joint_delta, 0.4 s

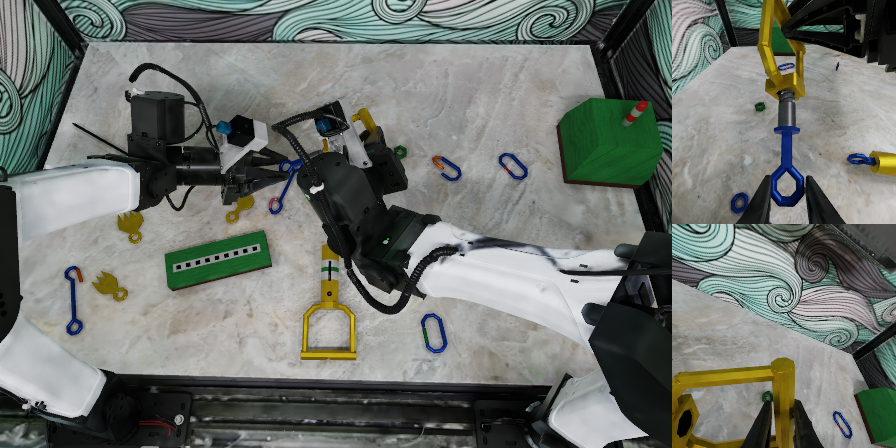R joints 53 98 57 14 59 -6, 370 -52 192, 96 -14 -24, -1 -87 49, 15. L joints -11 102 52 8 59 44, 362 88 125, 20 -92 -33, -98 -18 -9, 25. Camera -2 -18 698, 42 3 -91, 2 -100 -2

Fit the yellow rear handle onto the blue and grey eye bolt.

R493487491508476501485 L505496497497503498475
